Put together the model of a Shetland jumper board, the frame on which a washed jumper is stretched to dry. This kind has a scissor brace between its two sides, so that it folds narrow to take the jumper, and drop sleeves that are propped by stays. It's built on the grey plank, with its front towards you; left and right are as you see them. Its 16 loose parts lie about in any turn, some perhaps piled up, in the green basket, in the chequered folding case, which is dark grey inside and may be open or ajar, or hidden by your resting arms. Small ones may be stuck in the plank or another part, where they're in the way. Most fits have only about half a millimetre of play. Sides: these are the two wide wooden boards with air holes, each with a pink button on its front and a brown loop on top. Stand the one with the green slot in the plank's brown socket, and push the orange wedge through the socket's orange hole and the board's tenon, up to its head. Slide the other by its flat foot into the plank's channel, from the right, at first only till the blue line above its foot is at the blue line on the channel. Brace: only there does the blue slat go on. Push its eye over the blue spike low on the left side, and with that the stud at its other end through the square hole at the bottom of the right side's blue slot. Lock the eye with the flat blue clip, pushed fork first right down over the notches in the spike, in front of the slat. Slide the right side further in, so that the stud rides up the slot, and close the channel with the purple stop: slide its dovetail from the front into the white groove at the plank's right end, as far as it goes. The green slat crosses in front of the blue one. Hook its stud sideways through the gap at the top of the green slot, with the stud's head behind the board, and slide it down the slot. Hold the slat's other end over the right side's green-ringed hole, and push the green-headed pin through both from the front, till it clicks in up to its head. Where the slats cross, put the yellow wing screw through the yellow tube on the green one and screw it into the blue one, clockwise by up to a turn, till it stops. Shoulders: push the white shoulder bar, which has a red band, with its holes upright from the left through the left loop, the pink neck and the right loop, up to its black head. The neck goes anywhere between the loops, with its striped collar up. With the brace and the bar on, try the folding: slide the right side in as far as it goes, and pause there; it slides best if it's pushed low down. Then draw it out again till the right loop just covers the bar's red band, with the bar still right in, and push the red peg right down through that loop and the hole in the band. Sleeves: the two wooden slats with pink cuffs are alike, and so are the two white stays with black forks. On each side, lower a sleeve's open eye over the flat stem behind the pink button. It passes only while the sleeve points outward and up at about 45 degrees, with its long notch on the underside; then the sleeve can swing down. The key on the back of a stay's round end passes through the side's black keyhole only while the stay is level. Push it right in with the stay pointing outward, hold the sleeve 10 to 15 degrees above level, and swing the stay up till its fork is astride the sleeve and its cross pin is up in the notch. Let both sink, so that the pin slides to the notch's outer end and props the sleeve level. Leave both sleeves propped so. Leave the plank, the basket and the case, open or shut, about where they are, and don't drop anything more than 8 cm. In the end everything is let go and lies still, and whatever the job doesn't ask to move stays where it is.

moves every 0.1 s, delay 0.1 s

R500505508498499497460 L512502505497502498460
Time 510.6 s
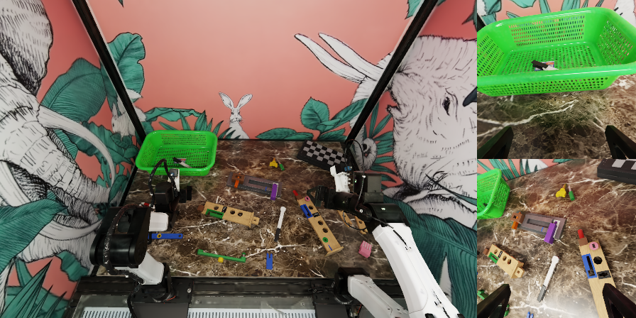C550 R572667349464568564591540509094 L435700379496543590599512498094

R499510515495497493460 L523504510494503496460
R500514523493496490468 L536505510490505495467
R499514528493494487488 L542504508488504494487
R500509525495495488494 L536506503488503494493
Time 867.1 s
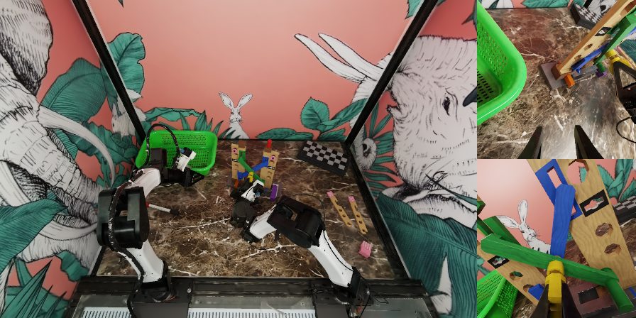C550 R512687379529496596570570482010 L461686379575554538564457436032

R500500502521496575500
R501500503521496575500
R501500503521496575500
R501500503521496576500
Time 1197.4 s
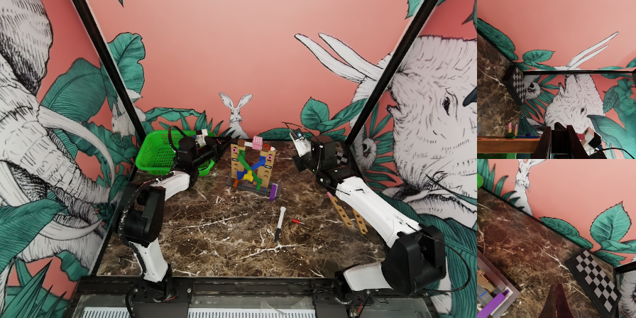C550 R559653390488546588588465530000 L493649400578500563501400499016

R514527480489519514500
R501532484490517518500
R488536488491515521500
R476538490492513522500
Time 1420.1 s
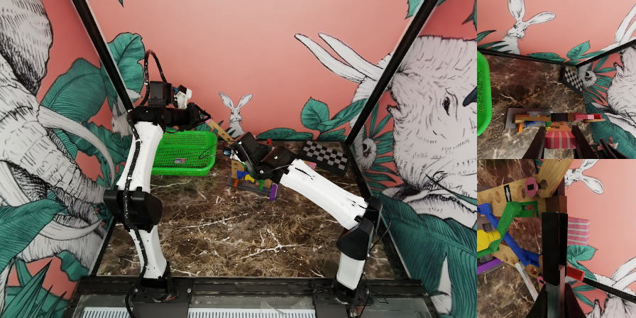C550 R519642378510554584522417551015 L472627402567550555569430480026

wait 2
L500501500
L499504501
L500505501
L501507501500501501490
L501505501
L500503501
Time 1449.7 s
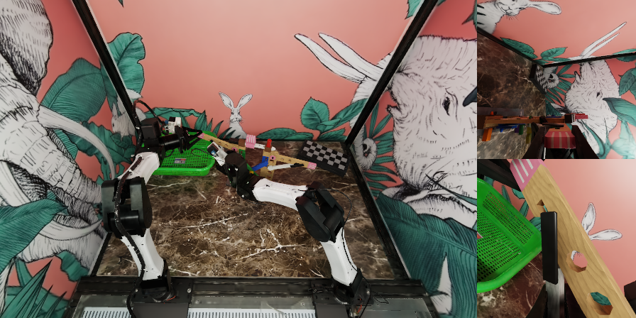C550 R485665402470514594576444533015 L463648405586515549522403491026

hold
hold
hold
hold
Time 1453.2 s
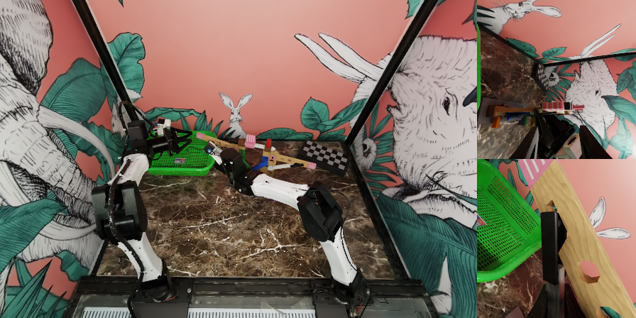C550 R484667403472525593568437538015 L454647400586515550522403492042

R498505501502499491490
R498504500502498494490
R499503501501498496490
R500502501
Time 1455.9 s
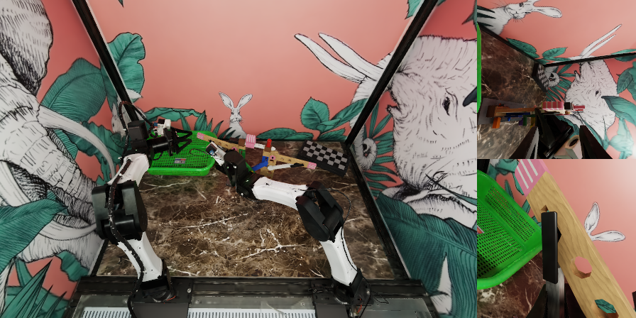C550 R484666403469518593572441535015 L454647400585515550522403492042

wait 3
R500501499499501498490
R500501499499501497490
R500502500498501496490
R500502501498501495490
R499503501498501494490
R499503501499501493490
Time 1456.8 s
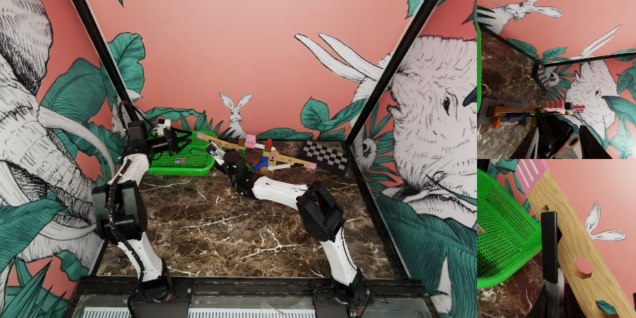C550 R484666403469519593572441536015 L454647400585515550522403492042

R499503501499501493490
R499503501500501493490
R499503501500501493490
R499503501500501494490
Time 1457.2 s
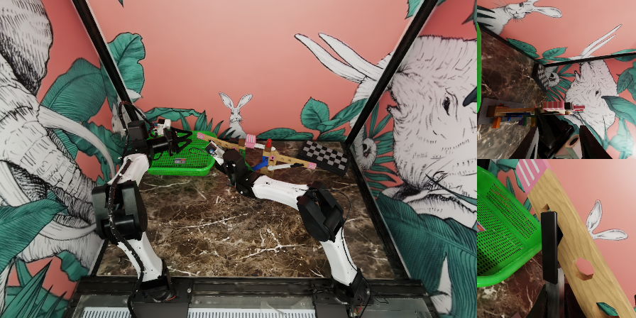C550 R484666403470521593572441537015 L454647400585515550522403492042

R499503501500501494490
R499502501501501494490
R500502501502501495490
R500502502502501496490
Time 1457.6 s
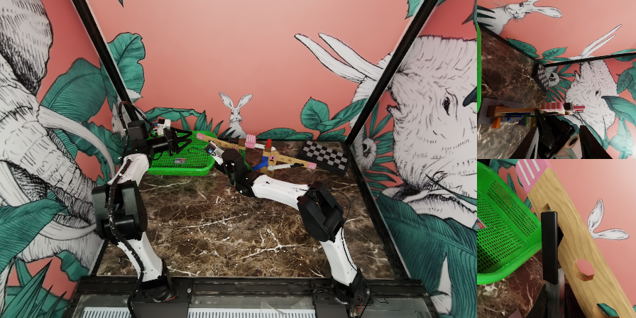C550 R484667403470523593570439537015 L454647400585515550522403492042

R500501502502500497490
R500501503
R500501502
R500501502
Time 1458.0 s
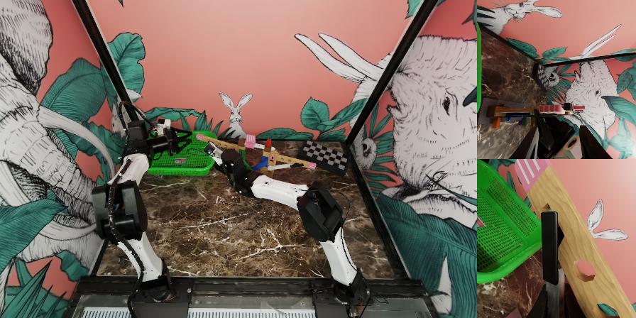C550 R484667403471523593569438537015 L454647400585515550522403492042

R500501502
R500501502
hold
R499499501500500503490
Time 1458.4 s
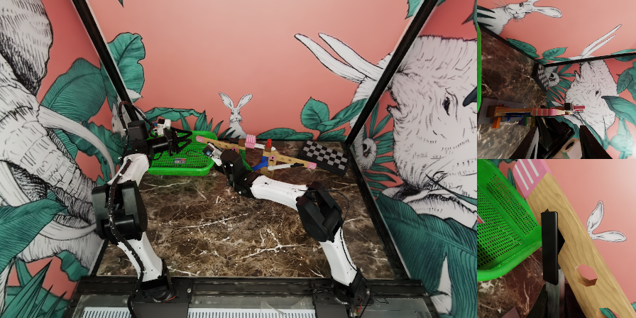C550 R484667402471523593567435536015 L454647400585515550522403492042

R499499501500500503490
R498500501
R498500501499500501490
R498501501499500500490
R497501501498500499490
R497502500498499498490
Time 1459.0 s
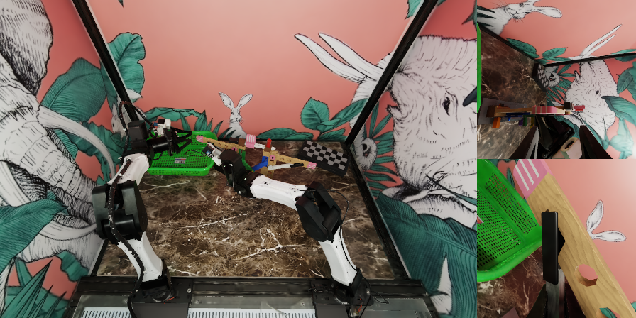C550 R484667403472523593567435536015 L454647400585515550522403492042

R497502500498499497490
R496502500498498497490
R496503499498498496490
R496502499499498497490
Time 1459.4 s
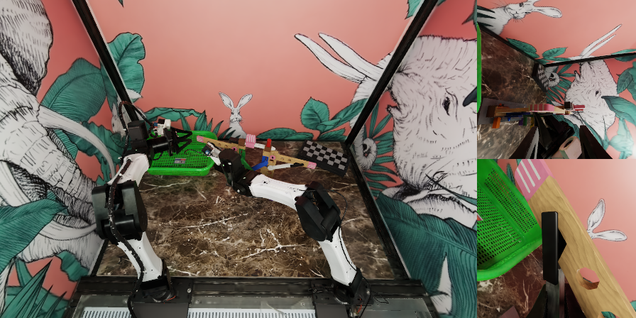C550 R484668403473525593565434536015 L454647400585515550522403492042

R497502499499498498490
R497501499
R497501499
R497501499
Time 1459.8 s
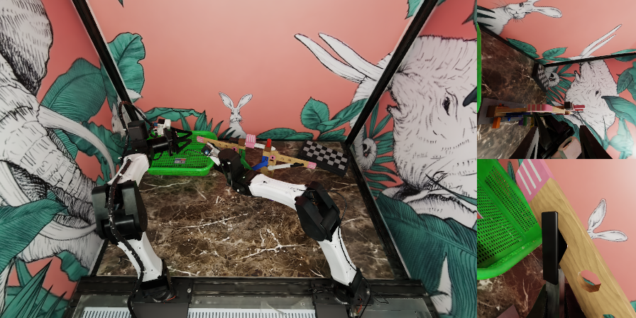C550 R483668403474526593564433537015 L454647400585515550522403492042

R497501499
R497501499
R497501499
R498500499
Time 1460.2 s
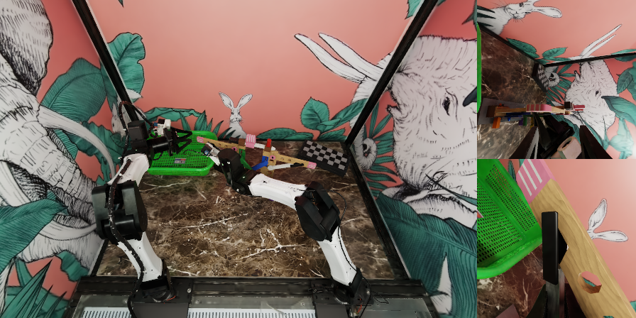C550 R483668403474526593564432537015 L454647400585515550522403492042

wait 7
R498501499500499500514
R498501499
R498502498
R501498499501502500492
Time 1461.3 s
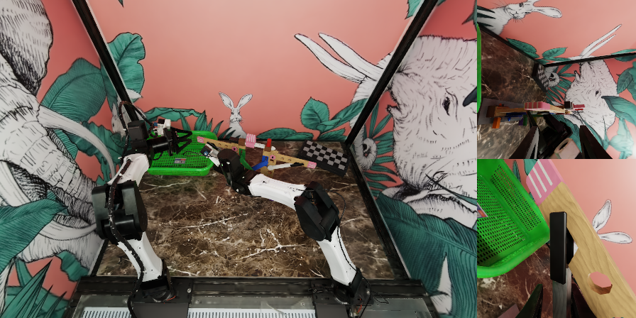C550 R482669403472527592562432539027 L454647400585515550522403492042

R502498498501502500495
R503498497
R503498493
R504498489
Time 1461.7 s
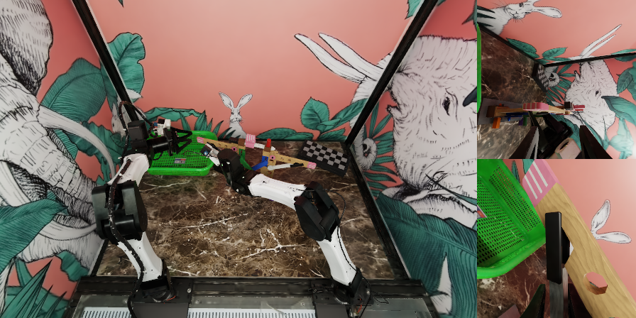C550 R482669403472527592563432539022 L454647400585515550522403492042

R507496482
R509494475
R511491469500502499506
R513490469499502499506
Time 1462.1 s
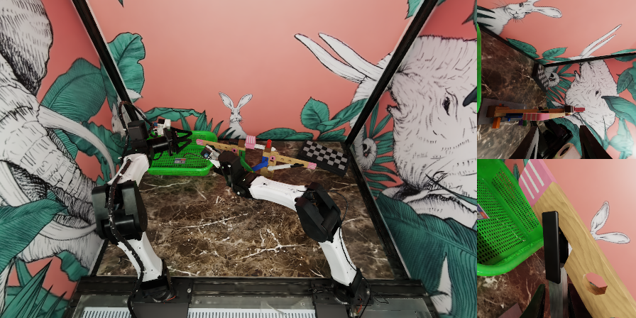C550 R483669400471526592562432539025 L454647400585515550522403492042

R512487470
R510485476
R509485479500502501508
R511484483501504501508
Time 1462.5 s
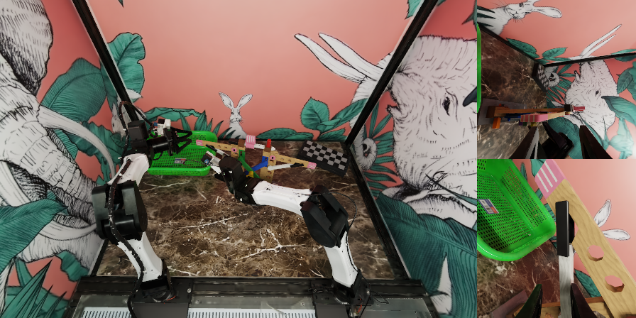C550 R483670393470528591561432541030 L454647400585515550522403492042

R514481485502504502505
R514478485502504502500
R513477485502504503500
R512476486503504503500
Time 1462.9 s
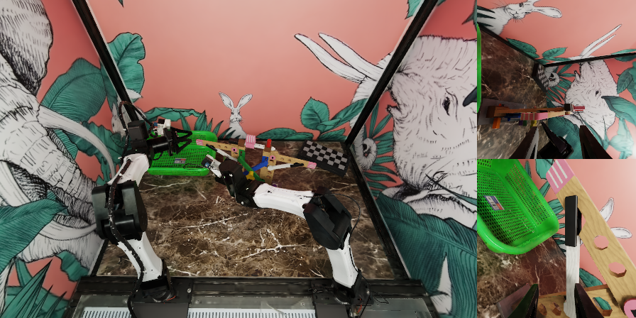C550 R484670390470529591560432542036 L454647400585515550522403492042

R512479487503504503500
R512482490502505502500
R511481493502505502500
R510480494503505503500
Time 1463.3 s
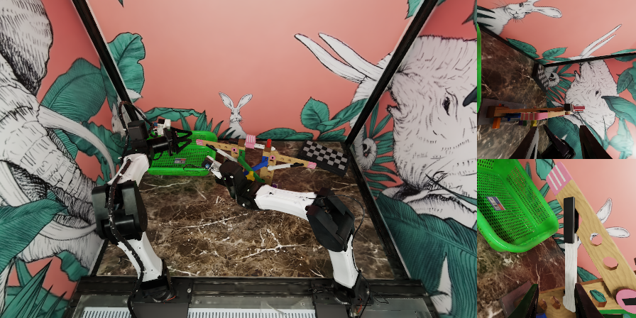C550 R485669388470529591560432542036 L454647400585515550522403492042

R510480494503504503500
R509480494503504503500
R508482495502503503500
R506487497502502502500
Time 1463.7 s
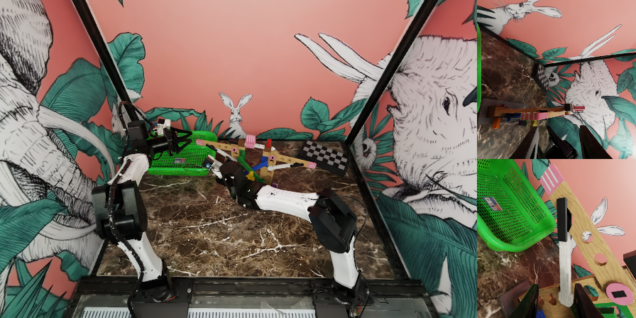C550 R486666387472527592562432539036 L454647400585515550522403492042

R504497499
R501505500
R499506501
R498505501
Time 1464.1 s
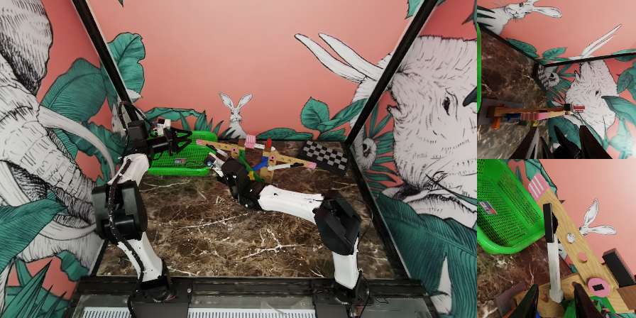C550 R488663387473525593564432537036 L454647400585515550522403492042

R498504501
R498504501
R498504501
R499504501
R499504501
R499504501
R499504501
R499505500
R499514500498501496464
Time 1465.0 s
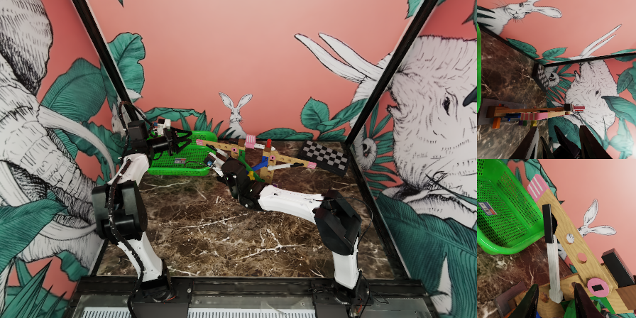C550 R488663387473525593564433537036 L454647400585515550522403492042

R500523500497502492464
R501533494495502487485
R502537488493502482500
R502540483493502484500
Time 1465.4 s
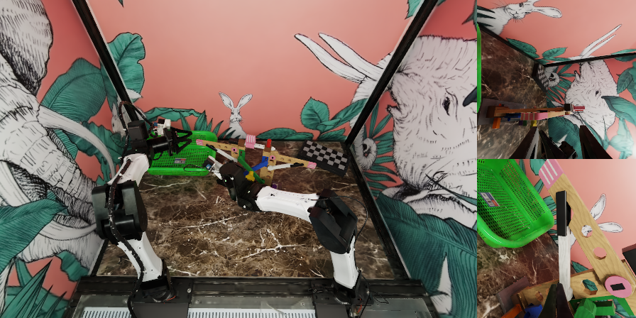C550 R487670386475530592560430539000 L454647400585515550522403492042

R503544481493502488500
R505548481493503491500
R507538487495503493500
R508537492496505494500
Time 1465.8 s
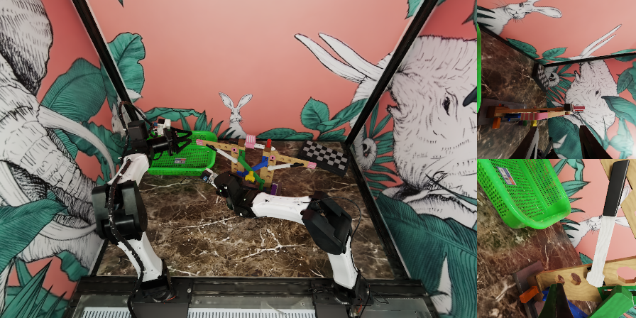C550 R487682381478538590551426544000 L454647400585515550522403492042

R508537495497506495500
R509541495498507495500
R510545496498507495500
R511541498499507495500
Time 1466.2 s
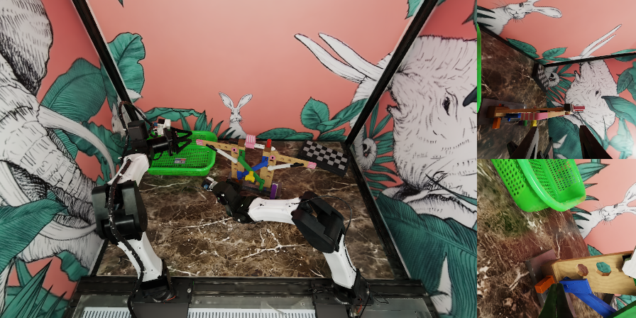C550 R489697378485544589548425545000 L454647400585515550522403492042

R510531500500507496500
R510522503501507497500
R510517504502506498500
R510514505502506498500
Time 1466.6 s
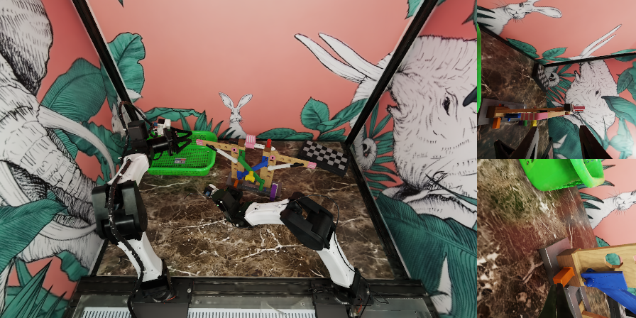C550 R491705378490545589546423544000 L454647400585515550522403492042

R510512505502505498500
R510509505501505498500
R510507507501504498500
R510506508501504498500
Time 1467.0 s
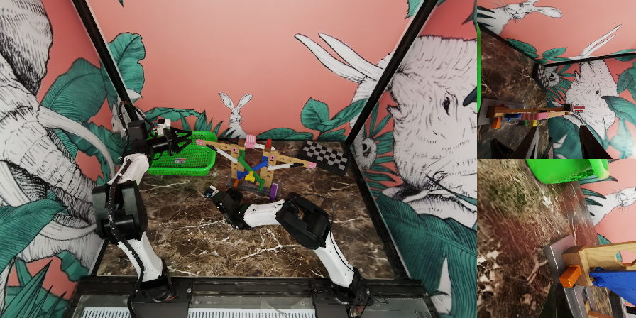C550 R491709379492545589546422543000 L454647400585515550522403492042

R510507509501504498500
R511508510501504498500
R511506510501504498500
R509503508501503498500
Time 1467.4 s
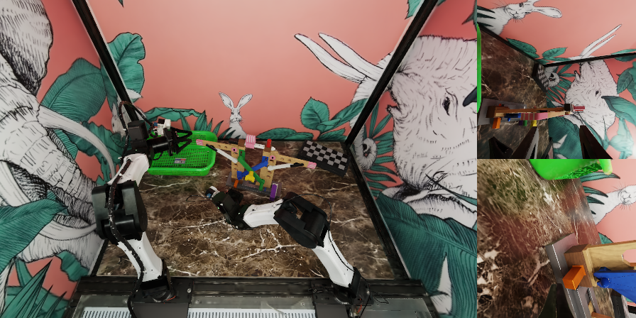C550 R492711380493544589546422543000 L454647400585515550522403492042

R508501506501503498500
R507500505501503498500
R507500505500503498500
R507501505500503498500
